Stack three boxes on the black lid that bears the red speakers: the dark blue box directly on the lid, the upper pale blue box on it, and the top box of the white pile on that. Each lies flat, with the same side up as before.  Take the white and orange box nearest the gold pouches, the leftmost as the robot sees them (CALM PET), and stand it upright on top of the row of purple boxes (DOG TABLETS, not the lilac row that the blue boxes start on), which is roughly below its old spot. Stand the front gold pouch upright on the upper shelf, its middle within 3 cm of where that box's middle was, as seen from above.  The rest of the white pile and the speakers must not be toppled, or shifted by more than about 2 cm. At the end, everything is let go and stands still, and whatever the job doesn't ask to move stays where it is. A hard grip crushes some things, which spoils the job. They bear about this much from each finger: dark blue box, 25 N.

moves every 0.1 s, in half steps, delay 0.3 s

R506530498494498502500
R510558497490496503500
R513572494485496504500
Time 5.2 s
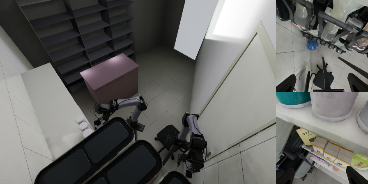C551 R427752352471554421406500535092 L582755290481589460408498540092

R510558491480494512500
R503544487478492517500
R500542484476492519500
R496518485480494516500
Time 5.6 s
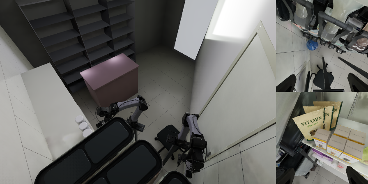C551 R430766353474555421406505535092 L582755290481589460408498540092

R496516485481494515500
R494516485481492515500
R500536485482492511500
R503548487484492509500
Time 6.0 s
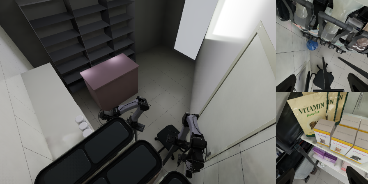C551 R431779352474551418406505533092 L582755290481589460408498540092

R500554485482492509500
R500560485482490509500
R500558485482490511500
R498554484483488513500
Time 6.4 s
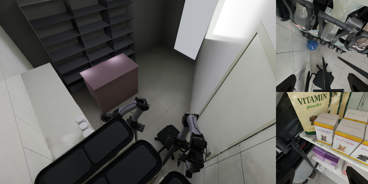C551 R432788351475546415405504530092 L582755290481589460408498540092

R498552484481488515500
R498542484483488515500
R499544482484486517500
R496542476484484519500
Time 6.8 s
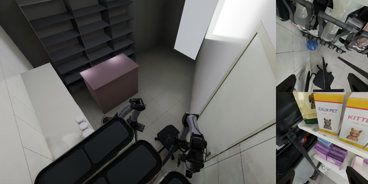C551 R434803350479544412404508527092 L582755290481589460408498540092

R498536478484486517500
R486536473483484521500
R476534465482482524500
R476522467484484523500
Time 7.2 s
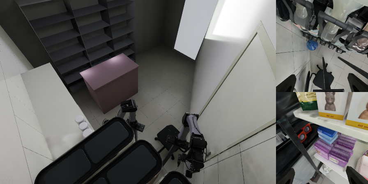C551 R435816348482541411403510524092 L582755290481589460408498540092

R474518466484486523500
R476512465482486526500
R483526467483486519500
R489514474485488514500
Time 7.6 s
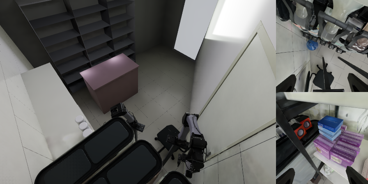C551 R433827346485538409402509520092 L582755290481589460408498540092

R490504478487490512500
R490500478487490512500
R495510481488492508500
R502514483490492503500
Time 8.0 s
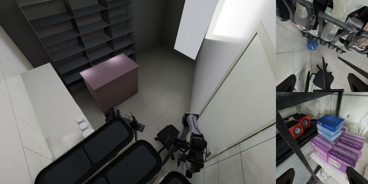C551 R431834343486534407401505516092 L582755290481589460408498540092

R502508485490492503500
R500504484491492505500
R500506485491492505500
R505510486492492502500
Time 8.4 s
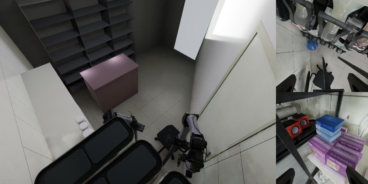C551 R430837342487531406401502515092 L582755290481589460408498540092

R505508488492492500500
R505502488494492500500
R506496490494494500500
R508494490494494500500
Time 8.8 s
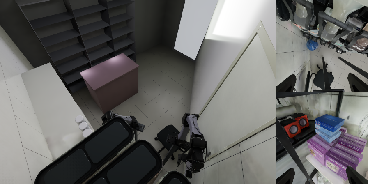C551 R429839341487530405401501514092 L582755290481589460408498540092

R508496492494494500500
R510498491496494499500
R509498493496494499500
R505496495
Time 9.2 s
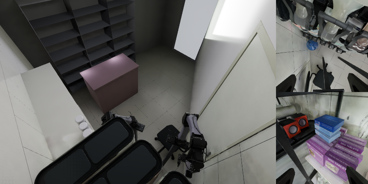C551 R429840340487529405401501514092 L582755290481589460408498540092

hold
hold
hold
hold
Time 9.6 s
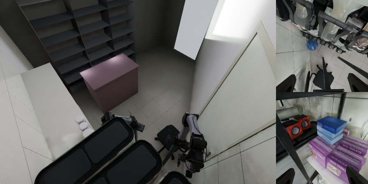C551 R430839339489527404401501511092 L582755290481589460408498540092

hold
R475512486500502500500
R451522472498504501500
R429528461496506501500
R443522472498508501500
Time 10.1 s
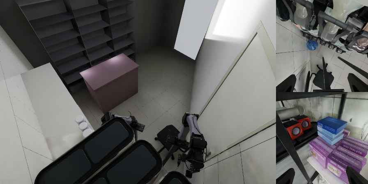C551 R429839339490526404401501511092 L582755290481589460408498540092

R440516471498512499500
R435514466496512499500
R419516456494514500500
R438512469496514499500
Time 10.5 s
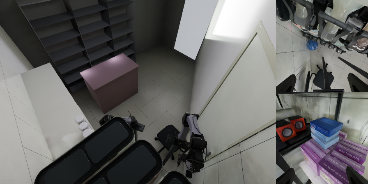C551 R422842333491523403400500510092 L582755290481589460408498540092

R438504469496514499500
R435500466495514497500
R425498461494514500500
R435500468496514499500
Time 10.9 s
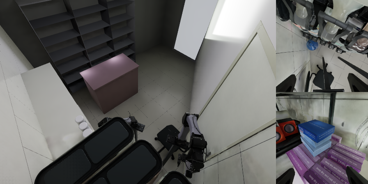C551 R412845326489519402401500511092 L582755290481589460408498540092

R447502475496514495500
R455504481496514495500
R460502482496512495500
R463502485499512496500
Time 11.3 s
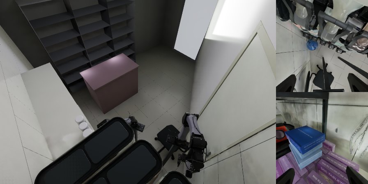C551 R404843320487514402401498513092 L582755290481589460408498540092

R466500489499512498500
R466500491499512498500
R468504490499512498500
R471506491501512496500
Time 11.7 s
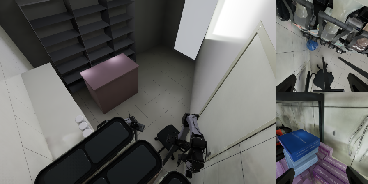C551 R400843317487511402401500513092 L582755290481589460408498540092

R471506491501510496500
R474506495501510498500
R477510498501510498500
R482514503503510495500
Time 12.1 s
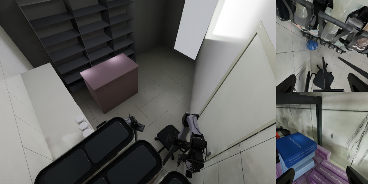C551 R398841314486509401401500514092 L582755290481589460408498540092

R484514502503510495500
R482510503503510497500
R482510503503510497500
R484510502503510497500
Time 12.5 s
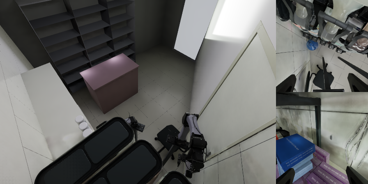C551 R397841314486508401401500514092 L582755290481589460408498540092

R490510503503508497500
R494508502
R498504501
hold
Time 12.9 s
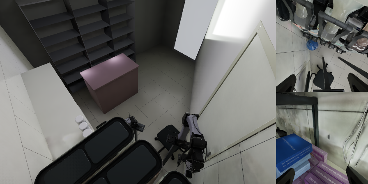C551 R395841314483509402401500517092 L582755290481589460408498540092

hold
hold
hold
R515498488500494500500
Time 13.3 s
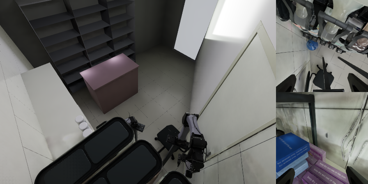C551 R394842314481510402402501519092 L582755290481589460408498540092

R529498477500488500500
R527498478500490500500
R530496481498486501500
R528496488498486501500
R527494493498484501500
R530494490498482501500
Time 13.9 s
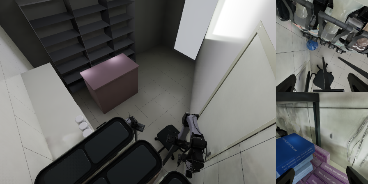C551 R397842311484511402401502516092 L582755290481589460408498540092

R532494489498482501500
R532494489498482501500
R526494491498484501500
R525494491498486501500
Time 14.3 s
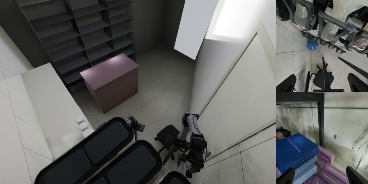C551 R399842309488510401401502512092 L582755290481589460408498540092

R524494489498488501500
R525494487498488501500
R523494487498488501500
R522494490499488502500
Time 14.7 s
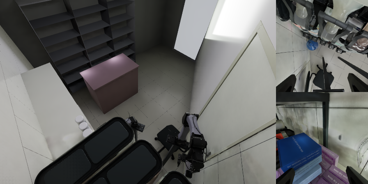C551 R402842308492510401400503508092 L582755290481589460408498540092

R517496495499490502500
R515496496499492502500
R515496496499492502500
R515496496499492502500
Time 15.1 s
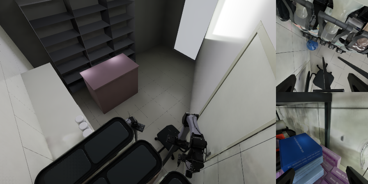C551 R403842307493510401400503507092 L582755290481589460408498540092

R514496498499492502500
R512496499499494502500
R502496501
R499498504
R497498503
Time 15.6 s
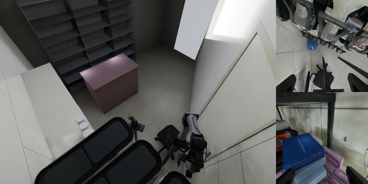C551 R404842307496510401400503505092 L582755290481589460408498540092

R495498504
R495498504
R497498503
R497498503
R497498503
R497498503
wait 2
R504496501499486502500
R509496502497470503500
R516494500497456505500
R520496499497450503500
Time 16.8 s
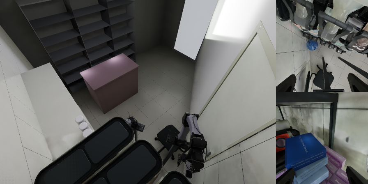C551 R406842306498509400400502502092 L582755290481589460408498540092

R523508502501460498500
R521514502502474493500
R520516488504486491500
R515512473504494491500
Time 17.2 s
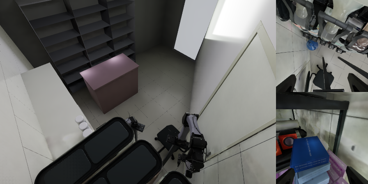C551 R407839305515506401401495485092 L582755290481589460408498540092

R513510465502498493500
R514510461504498493500
R509510464504500493500
R500510471502502493500
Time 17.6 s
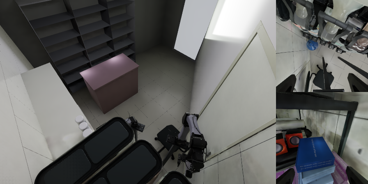C551 R409839305522506403403495478092 L582755290481589460408498540092

R496510476504504491500
R499512480504504491500
R502508479504502493500
R504508476502500493500
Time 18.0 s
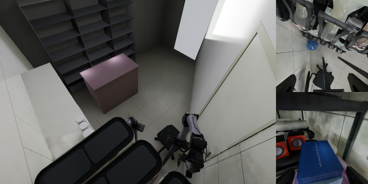C551 R412839300525506403403495475092 L582755290481589460408498540092

R502506479502500493500
R498508484502500493500
R495508489503502495500
R493508489503502495500
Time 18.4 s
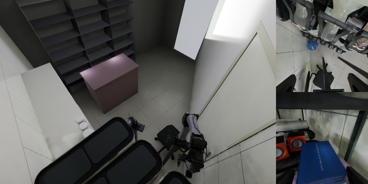C551 R413839299525506403403496475092 L582755290481589460408498540092

R493508491503502495500
R493508491503502495500
R496508493502502493500
R498508494504502493500
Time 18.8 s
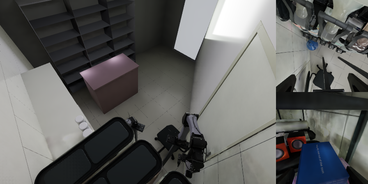C551 R414839298526506404404496474092 L582755290481589460408498540092

R499508496503502495500
R499504498
hold
hold
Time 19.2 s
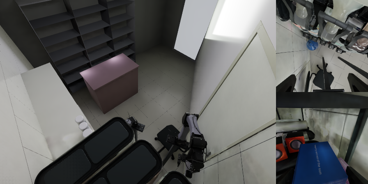C551 R413840297525506403403498474092 L582755290481589460408498540092

hold
R501500502500500500495
R501500502500500500495
R501500502500500500494
R500500500500500500494
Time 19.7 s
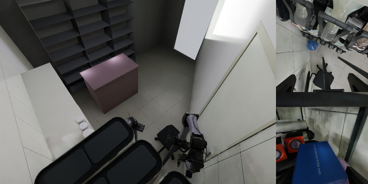C551 R413840297525506403403499475091 L582755290481589460408498540092

R500500500500500500494
R501500502500500500494
R500500500500500500494
R500500500500500500495
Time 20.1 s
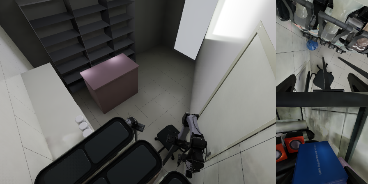C551 R413840297525506403403499475083 L582755290481589460408498540092

R500500500500500500495
R500494500500500500507
R500486500
R501482502495500497500
